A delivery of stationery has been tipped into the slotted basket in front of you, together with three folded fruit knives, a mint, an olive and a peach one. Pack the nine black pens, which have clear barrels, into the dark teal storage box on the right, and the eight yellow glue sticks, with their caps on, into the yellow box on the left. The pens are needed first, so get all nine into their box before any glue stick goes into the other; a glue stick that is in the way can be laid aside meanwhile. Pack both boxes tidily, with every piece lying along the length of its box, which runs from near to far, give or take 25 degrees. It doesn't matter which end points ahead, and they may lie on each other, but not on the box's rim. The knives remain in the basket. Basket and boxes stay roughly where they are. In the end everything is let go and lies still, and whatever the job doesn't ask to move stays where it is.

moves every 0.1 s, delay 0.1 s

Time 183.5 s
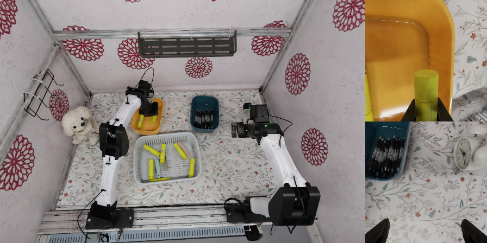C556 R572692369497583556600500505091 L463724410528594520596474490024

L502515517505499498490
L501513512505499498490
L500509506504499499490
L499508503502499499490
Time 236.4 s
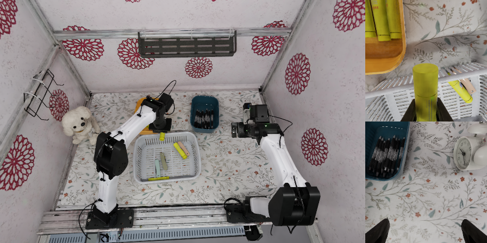C556 R572692369497583556600500505091 L474711378504599514599498489024

L441488563508502508490
L444487572512501507490
L448488567514500506490
L450490558514499506490
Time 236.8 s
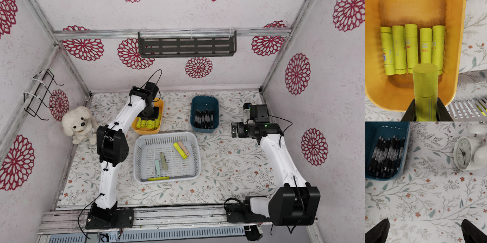C556 R572692369497583556600500505091 L456713399497598521600505492024

L460499536509500506490
L470504527506500505490
L483509522505501504490
L491512523506501502490
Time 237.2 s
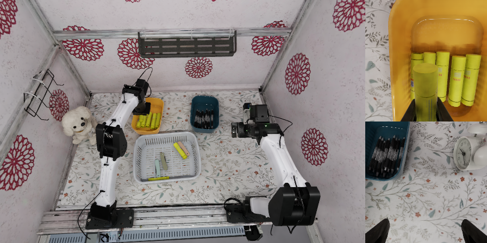C556 R572692369497583556600500505091 L445719409491597524599510495024

L493513517505501502490
L491512511504501501490
L489510504502501502490
L489507502501500502490
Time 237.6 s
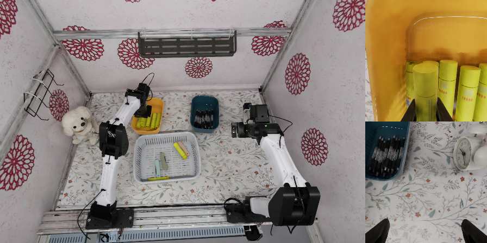C556 R572692369497583556600500505091 L444728412490597524599512493024

L489502501
L488502501
L488501500
L488501500
